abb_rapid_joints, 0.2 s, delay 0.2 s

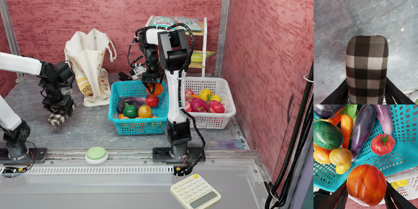R joints 19 99 87 -79 5 -46, 296 -217 146, 0 -10 -99, 91 -42 4, 68. L joints -33 72 43 -48 -5 -19, 203 184 76, 23 -6 -97, -25 -97 0, 64. Camera -861 -207 761, 86 -1 -52, -1 -100 0
T_ROB_R: MoveAbsJ [19.0,99.4,86.9,-79.3,4.5,-46.3], vmax, fine, tool0;
T_ROB_R: g_MoveTo 68.4;
T_ROB_L: MoveAbsJ [-33.2,71.7,43.1,-48.2,-4.7,-18.8], vmax, fine, tool0;
T_ROB_L: g_MoveTo 64.3;

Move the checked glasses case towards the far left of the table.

T_ROB_R: MoveAbsJ [27.4,99.8,92.6,-82.4,1.6,-40.4], vmax, fine, tool0;
T_ROB_R: g_MoveTo 63.3;
T_ROB_L: MoveAbsJ [-19.1,69.6,41.2,-48.2,-1.2,-4.6], vmax, fine, tool0;
T_ROB_L: g_MoveTo 58.8;
